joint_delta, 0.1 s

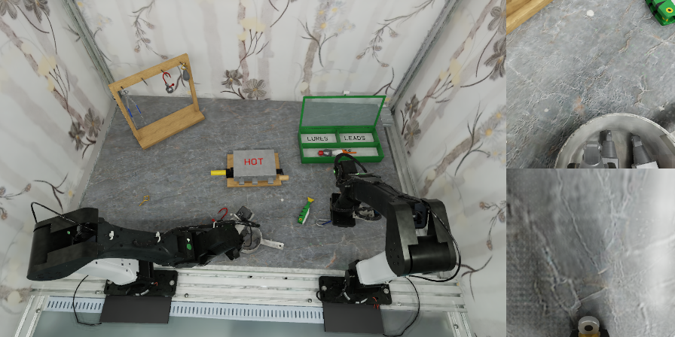R joints 7 85 40 -44 0 101, 214 -278 14, 0 0 -100, -100 6 0, 11. L joints -75 75 24 7 -23 -21, 148 23 60, 55 -52 -65, -70 -71 -2, 18. Camera -149 -6 903, 53 0 -85, 3 -100 1

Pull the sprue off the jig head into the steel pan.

R500500500500500500489 L494494512490499490482
